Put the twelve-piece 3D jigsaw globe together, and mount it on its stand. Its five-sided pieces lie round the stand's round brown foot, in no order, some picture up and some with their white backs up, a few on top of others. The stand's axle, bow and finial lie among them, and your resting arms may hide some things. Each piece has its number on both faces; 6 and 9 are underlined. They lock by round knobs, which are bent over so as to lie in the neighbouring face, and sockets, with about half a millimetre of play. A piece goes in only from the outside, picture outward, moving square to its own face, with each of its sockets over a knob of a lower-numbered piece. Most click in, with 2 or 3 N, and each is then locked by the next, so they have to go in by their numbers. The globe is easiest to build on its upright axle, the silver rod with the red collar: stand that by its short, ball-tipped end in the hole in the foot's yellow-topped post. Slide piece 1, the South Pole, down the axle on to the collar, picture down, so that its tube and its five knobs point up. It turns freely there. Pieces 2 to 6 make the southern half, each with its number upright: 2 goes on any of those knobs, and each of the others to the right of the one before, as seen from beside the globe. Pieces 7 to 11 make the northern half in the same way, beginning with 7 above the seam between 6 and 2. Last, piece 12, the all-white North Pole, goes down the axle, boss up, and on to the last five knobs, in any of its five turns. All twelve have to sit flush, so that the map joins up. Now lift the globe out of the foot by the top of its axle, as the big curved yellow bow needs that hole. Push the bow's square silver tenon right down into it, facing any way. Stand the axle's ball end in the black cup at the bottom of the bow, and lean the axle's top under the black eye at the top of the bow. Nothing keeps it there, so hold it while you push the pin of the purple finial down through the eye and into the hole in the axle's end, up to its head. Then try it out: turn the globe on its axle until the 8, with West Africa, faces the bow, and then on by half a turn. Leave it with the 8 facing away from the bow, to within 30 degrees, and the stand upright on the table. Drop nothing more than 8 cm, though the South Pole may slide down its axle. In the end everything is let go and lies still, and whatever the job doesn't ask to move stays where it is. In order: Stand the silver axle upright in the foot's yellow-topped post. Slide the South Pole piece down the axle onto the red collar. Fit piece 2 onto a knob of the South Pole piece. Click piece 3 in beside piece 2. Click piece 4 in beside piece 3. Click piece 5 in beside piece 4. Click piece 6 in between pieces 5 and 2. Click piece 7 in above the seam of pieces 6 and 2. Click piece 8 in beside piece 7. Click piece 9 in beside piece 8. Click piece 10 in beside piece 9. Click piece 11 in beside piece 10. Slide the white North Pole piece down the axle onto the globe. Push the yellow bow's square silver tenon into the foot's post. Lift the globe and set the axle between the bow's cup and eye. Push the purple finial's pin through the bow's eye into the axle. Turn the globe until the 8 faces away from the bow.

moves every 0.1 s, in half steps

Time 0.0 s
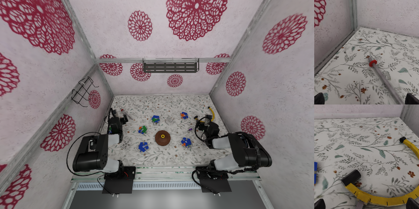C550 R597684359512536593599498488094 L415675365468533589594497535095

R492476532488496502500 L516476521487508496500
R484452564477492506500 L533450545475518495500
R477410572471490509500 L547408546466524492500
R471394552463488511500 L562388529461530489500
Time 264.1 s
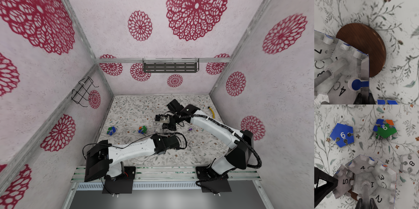C550 R508655326446584500502501600009 L506678308506590544486544411008

R520534488491502485492 L504494501
R520534488491502485492 L504494501
R520534488492502487492 L504496501
R520534488490502488492 L504498501
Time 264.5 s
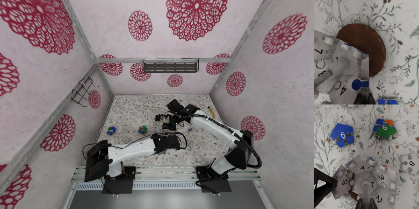C550 R508655326446584500502501600009 L506677308506590544486544411008

R520534488492502487492
R522534488491502485492
R522534488491502485492
R522534488491502485492
R520534488492502487492
R520534488492502487492
R520534488492502487492 L501502494
R522534488491502485492 L500504488
R522534488491502485492 L499506484
R522534488491502485492 L497508486500500500493
R520534488492502487492 L494508489
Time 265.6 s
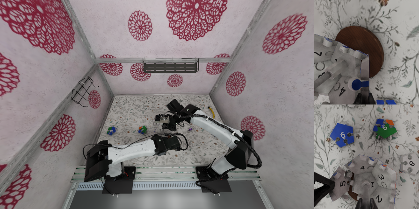C550 R507655326446584500502501600009 L507677307507590544485544411008

R520534488492502487492 L491508494
R520534488492502487492 L491508494
R520534488491502485492 L491508494
R522534488491502485492 L493508495
R520534488492502487492 L495510495500496502493
R522534488492502487492 L495508495
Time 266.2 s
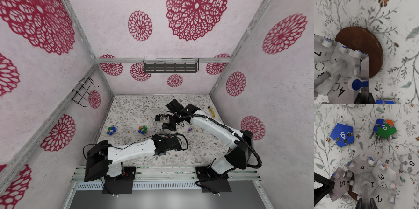C550 R507655326446584500502501600009 L507677306507590544486544411008

R522534488492502487492 L495508497
R522534488491502485492 L494506501
R522534488491502485492 L493506505500496502493
R522534488491502485492 L493506507
R520532488492502487492 L493504507
R520534488492502487492 L495504507
R522534488491502485492 L495504507
R522534488491502485492 L495504507
R522534488491502485492 L495504507
R520534488492502487492 L495504507
R520534488490502488492 L495504507
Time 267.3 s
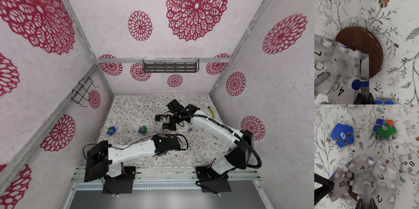C550 R507655326446584500502501600009 L507677306507590544487544411008

R520534488492502487492 L495504507
R522534488491502485492 L497504505
R522534488491502485492 L498504502
R522534488491502485492
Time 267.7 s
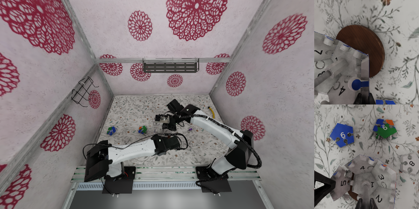C550 R507655326446584500502501600009 L507677307507590544488545411008

R520534488492502487492
R520534488492502487492
R520534488492502487492
R522534488491504485492
R522534488491502485492
R520534488491502485492
R520534488490502488492
R520534488490502488492
R520534488492502487492 L500500500
R522534488491502485492 L500498502
R522534488491502485492
R522534488491502485492
R522534488492502487492 L501496504
R520534488492502487492 L501496504
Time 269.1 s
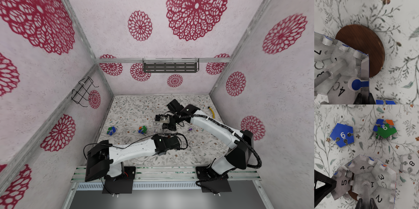C550 R507655326446584500502501600009 L507678307506590544487544411008

R520534488492502487492 L501496504
R520534488491502485492 L506496499
R522534488491502485492 L509496496500502500493
R520534488491502485492 L509494496
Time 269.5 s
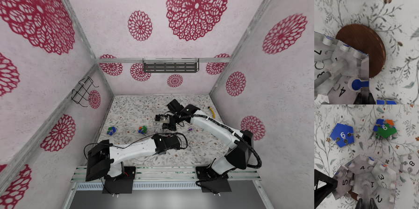C550 R507655326446584500502501600009 L507678308506590544487544411008

R520534488492502487492 L505492495
R520534488492502487492 L500490498
R520534488492502487492 L496492501
R522534488491502485492 L496494501
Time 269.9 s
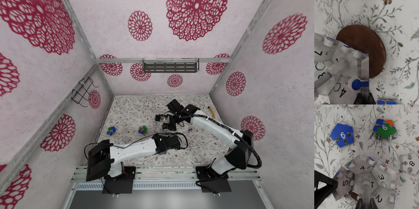C550 R507655326446584500502501600009 L507678308506590544487544411008

R522534488491502485492 L494494501
R520534488492502487492 L496496501
R520534488492502487492 L498498500
R522534488492502487492 L502498500
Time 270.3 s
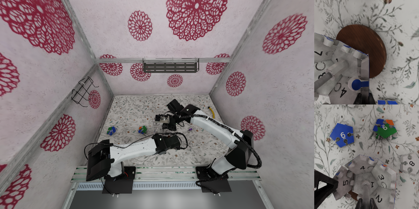C550 R507655326446584500502501600009 L507678308506590544486544411008

R522534488491502485492 L506498497
R522534488491502485492 L504496497
R520534488491502485492 L501494496
R522534488492502487492 L501494496
R520534488490502488492 L501494496
R520534488491502485492 L501494496
R522534488491502485492 L501494496
R522534488491502485492 L502494498
R522534488492502487492 L502494498
R520534488492502487492 L502494498
R520534488492502487492 L502494498
R522534488491502485492 L500494500
R520534488491502485492 L500496500
R522534488491502485492
R522534488492502487492
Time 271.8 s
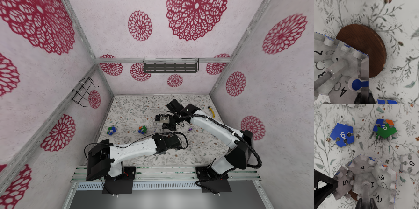C550 R507655326446584500502501600009 L507678308505590544486544411008

R520534488492502487492
R520534488492502487492
R520534488491502485492
R522534488491502485492
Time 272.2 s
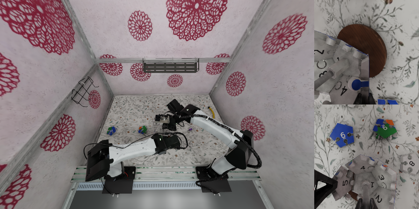C550 R507655326446584500502501600009 L507677308506590544487544411008

R520534488492502487492
R520534488492502487492
R520534488492502487492 L499502504
R522534488491502485492 L497502507500502500493
R522534488491502485492 L497502507
R522534488491502485492 L499500506
R520534488492502487492 L502498510
R520534488492502487492 L503494514504502499493
R520534488491502485492 L505490517
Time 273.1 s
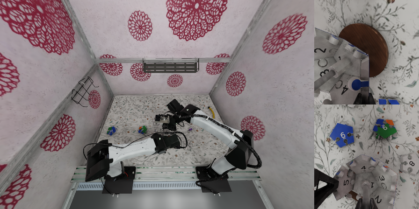C550 R507655326446584500502501600009 L507677309506590544487545411008

R522534488491502485492 L508488519507502497493
R522534488492502487492 L508484523509500496493
R520534488490502488492 L511480526511500496493
R522534488491502485492 L511480526511500496493
R520534488491502485492 L511480524511500496493
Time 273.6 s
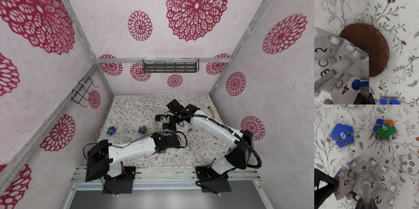C550 R507655326446584500502501600009 L506676309506590544487544411008

R520534488492502487492 L511482524511500496493
R520534488492502487492 L511482524511500496493
R520534488491502485492 L510486519509500496493
R522534488491502485492 L509490515506502497493
R522534488492502487492 L508492511
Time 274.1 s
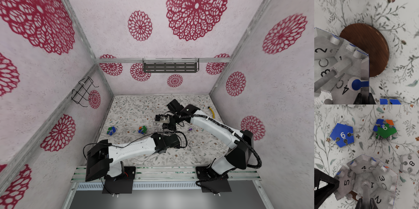C550 R507655326446584500502501600009 L506676309506590544486544411008

R520534488492502487492 L507496507502502498493
R520534488491502485492 L506502501500502498493
R522534488491502485492 L504502499
R520534488492502487492 L504502499
R520534488492502487492 L504502501
R522534488491502485492 L504504501
R522534488491502485492 L504502501
R522534488492502487492 L504502499
R520534488492502487492 L504504499
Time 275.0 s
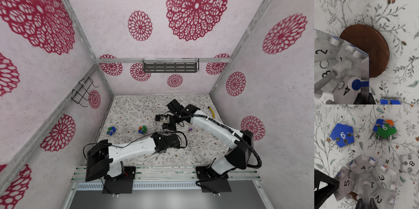C550 R507655326446584500502501600009 L507676309507589544486545412008

R522534488491502485492
R522534488491502485492
R522534488491502485492
R520534488492502487492 L500504498
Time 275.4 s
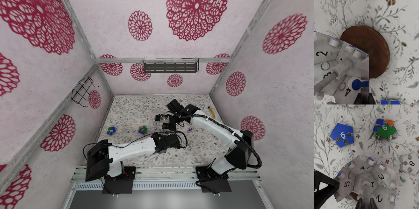C550 R507655326446584500502501600009 L507676309507589544486545412008

R520534488492502487492 L498504498
R520534488491502485492
R522534488491502485492 L498504498
R522534488491502485492 L498502498
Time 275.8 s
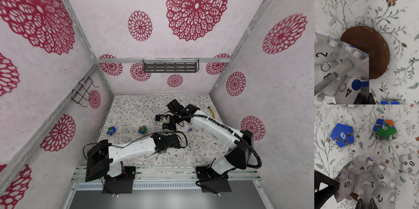C550 R507655326446584500502501600009 L507676309508589544486545412008

R520534488492502487492 L498502498
R520534488492502487492
R520534488492502487492
R522534488491502485492
R522534488491502485492
R520534488491502485492
R520534488492502487492
R520532488492502487492
R520534488492502487492
R522534488491502485492
R522534488491502485492
R522534488492502487492 L499496504500498502493
R520534488492502487492 L502492510504494501493
R522534488491502485492 L503486514508492499493
R522534488491502485492 L506480519510488498493
R520534488492502487492 L506476523512486498493
R520534488492502487492 L509470529516484497493
R522534488491502485492 L511472528516486497493
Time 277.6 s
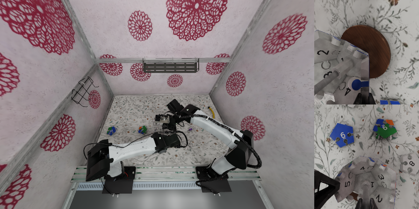C550 R507655326446584500502501600009 L507676310506589545488545411008

R520534488491502485492 L511472526516488497493
R522534488491502485492 L509472527516488497493
R520534488492502487492 L509472527516490497493
R520534488490502488492 L509474527516490497493
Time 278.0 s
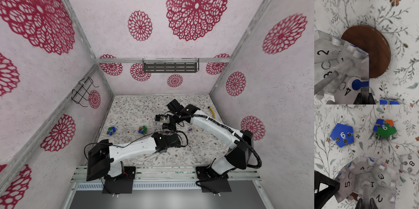C550 R507655326446584500502501600009 L508676310506589544490545411008

R520534488492502487492 L509474527516490497493
R522534488491502485492 L506482521512492500493
R520534488491502485492 L505490513510496500493
R522534488491502485492 L502496510508498500493
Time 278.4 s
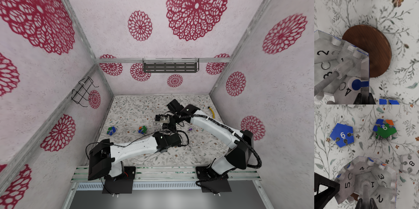C550 R507655326446584500502501600009 L508675310505589544492545411008

R522534488490502488492 L501500506506500501493
R520534488490502488492 L500504502502500502493
R520534488491502485492 L500508498500500502493
R520534488491502485492 L498510498
R522534488492502487492 L498510498
R522534488490502488492 L498510498
R522534488491502485492 L498510498
R520534488491502485492 L498510498
R520534488491502485492 L496508501
R522534488492502487492 L496508501
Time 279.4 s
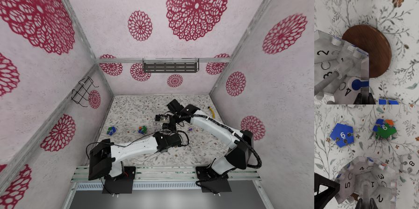C550 R507655326446584500502501600009 L508675310504589544492545411008

R520534488490502488492 L496506501
R520534486490502488492 L496506501
R522534488491502485492 L496506501
R522534488491502485492 L496504501
R522534488491502485492
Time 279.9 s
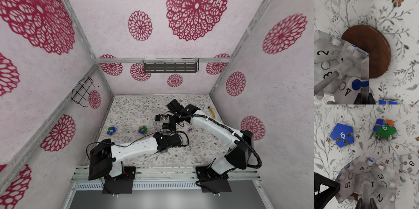C550 R507655326446584500502501600009 L508676310504589545492545411008

R522534488490502488492
R520534488490502488492
R517526491492502489492
R511516494495502493492
R507508497497502496492
R502500500500502500492
R502500500500502500522 L498500498498502500540
R502500500500502500522 L498500498498502500540
R502500498500500500517 L499502494496502501533
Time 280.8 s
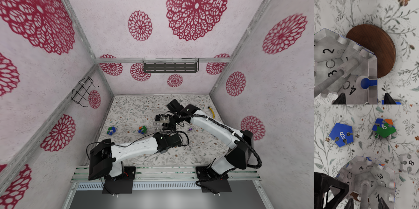C550 R508655326447585501502501600030 L508675311504588548492548413047

L500506488492502500507
L499506486492502500500
L500506488492502500500
L500506488492502500500
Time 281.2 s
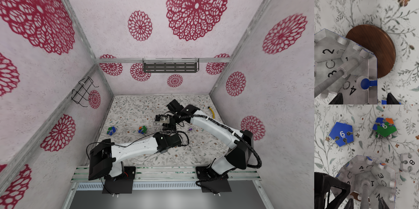C550 R508655326447585500502501600030 L508676311504588547492548412052

R500496498 L498506488492502501500
R506488501 L496496491494502501500
R511482502500502502500 L497488493
R519470503 L499476492
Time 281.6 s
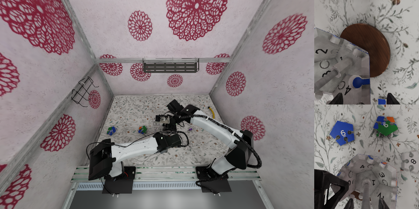C550 R508655325448585500502502600030 L507676310504589544491545411052

R523458502 L500464490
R517456505 L504452487
R511456506505500507500 L505442485503500493500
R515446503505498507500 L504436477503500493500
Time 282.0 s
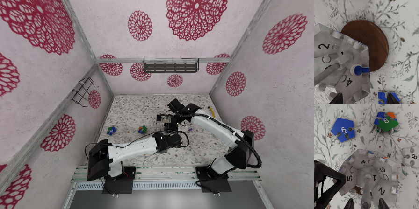C550 R511654325450586499504504600030 L506672308502590544490544411052

R523434502505496507500 L500434469503498495500
R519436505508496509500 L488442478499494496500
R512450500508496509500 L475454488499492496500
R507466495505496507500 L446464496493488495509
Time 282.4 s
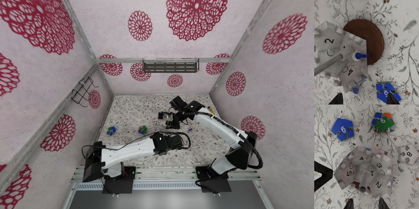C550 R513650326449586500505503600030 L505666304503590543490543410054

R503470495503496507500 L428468495487486496509
R502472498503496507500 L412476496483484497505
R500472498506496509500 L404492489479484498509
R500472500506496509500 L404506486475488499509
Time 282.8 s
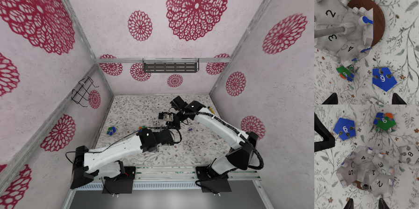C550 R513649325449586499503503600030 L492662304503593536500536407066

R498476502505498507500 L405512483473488497505
R499484504 L412520486470488493509
R498496502 L418530485467488488509
R500504500 L438532485470492489505
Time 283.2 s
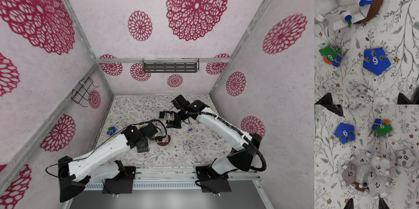C550 R513646325446584501502500600030 L478664304503597526511525404076

R500506500 L446536486470492481509
R500506500 L451540487471492473509
R500506500 L451546489475488462514
R500506500 L462540491482488457510
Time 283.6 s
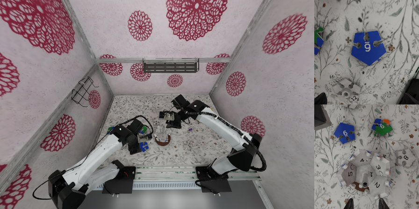C550 R513646325446584501502500600030 L464672302512599510528506404091

R500506500 L481534495491492451505
R500506500 L490528500498492447500
R500506500 L501524504503496453500
R500506500 L510518508508498458500
